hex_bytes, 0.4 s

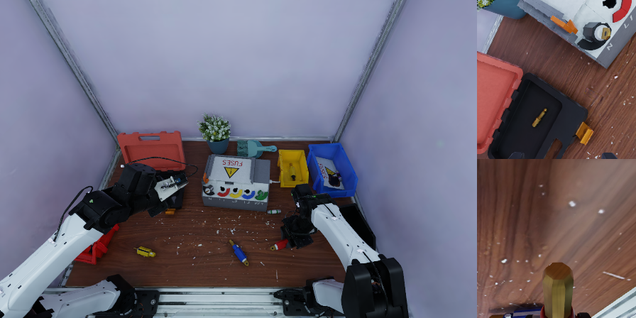R 160 792 284, -26 96 -8, 37 3 -93, 26. L -228 616 382, 24 72 65, 49 49 -72, 48. Camera 877, -1 77 64, 100 1 0

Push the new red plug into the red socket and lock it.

6136C77B88436B5704D68912A138167D391E7B35F2
